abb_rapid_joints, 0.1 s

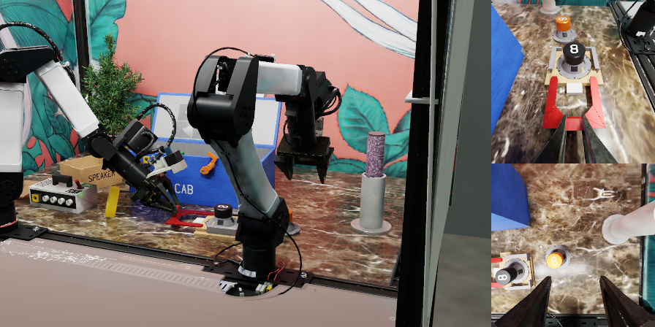R joints -12 57 51 -57 -4 -9, 229 -333 138, 41 -1 -91, -2 -100 0, 68. L joints -52 97 36 16 29 26, 192 -30 37, 4 -79 -61, -100 -6 0, 22. Camera -973 -642 518, 90 34 -27, 35 -94 0
T_ROB_R: MoveAbsJ [-11.7,56.8,50.8,-56.6,-3.9,-9.2], vmax, fine, tool0;
T_ROB_R: g_MoveTo 67.5;
T_ROB_L: MoveAbsJ [-51.6,96.5,35.9,16.1,29.2,26.0], vmax, fine, tool0;
T_ROB_L: g_MoveTo 22.3;

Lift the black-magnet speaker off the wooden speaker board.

T_ROB_R: g_MoveTo 68.4;
T_ROB_L: MoveAbsJ [-51.2,95.0,35.2,14.6,29.2,26.6], vmax, fine, tool0;
T_ROB_L: g_MoveTo 0.0;
